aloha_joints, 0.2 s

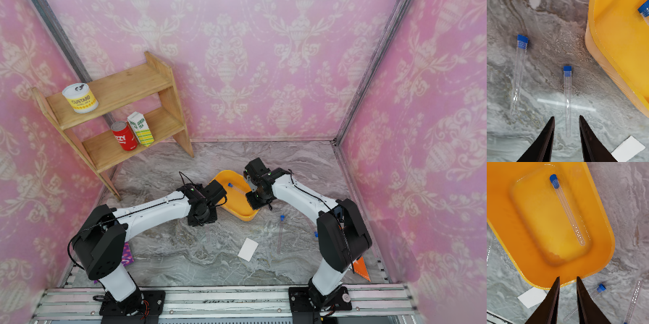R joints 32 97 72 -48 -1 3, 316 -114 95, 24 16 -96, 48 -88 -3, 23. L joints -45 100 69 -51 -12 -55, 266 90 66, 26 5 -97, 19 -98 0, 34. Camera -115 -55 870, 64 -1 -77, -2 -100 0
[-0.781, 1.737, 1.210, -0.888, -0.218, -0.967, 0.36, 0.554, 1.691, 1.262, -0.845, -0.010, 0.054, 0.24]

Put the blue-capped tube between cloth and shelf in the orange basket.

[-0.780, 1.774, 1.146, -0.787, -0.218, -0.963, 0.36, 0.559, 1.461, 1.025, -0.860, 0.128, 0.474, 0.24]
